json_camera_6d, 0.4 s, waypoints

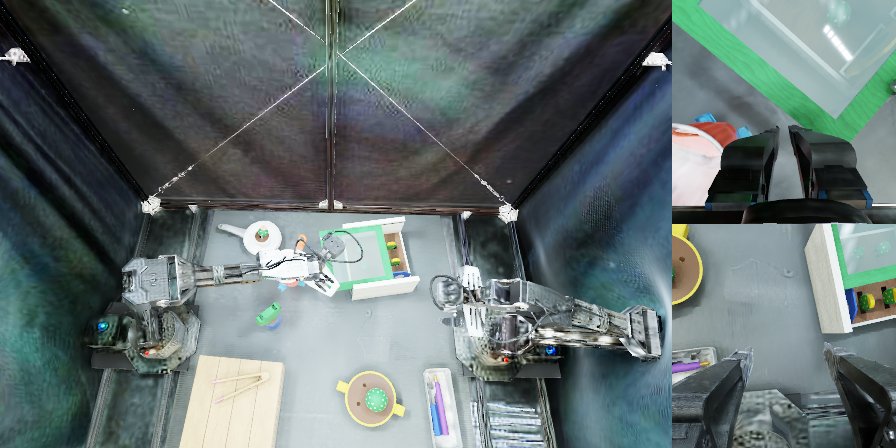R 250 196 978, -52 26 81, 6 -94 34, 53. L -45 154 1167, 20 21 96, 75 59 -29, 7. Camera 1220, 2 -43 -90
{"right": {"position": [0.250, 0.196, 0.978], "rotation": [-0.851, -0.224, -0.476, 0.056, -0.938, 0.341], "gripper": 0.053}, "left": {"position": [-0.045, 0.154, 1.167], "rotation": [0.628, -0.777, 0.039, 0.752, 0.593, -0.289], "gripper": 0.007}}

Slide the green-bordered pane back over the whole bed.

{"right": {"position": [0.250, 0.196, 0.978], "rotation": [-0.851, -0.224, -0.476, 0.056, -0.938, 0.341], "gripper": 0.054}, "left": {"position": [-0.030, 0.133, 1.178], "rotation": [0.602, -0.797, 0.052, 0.779, 0.572, -0.257], "gripper": 0.008}}
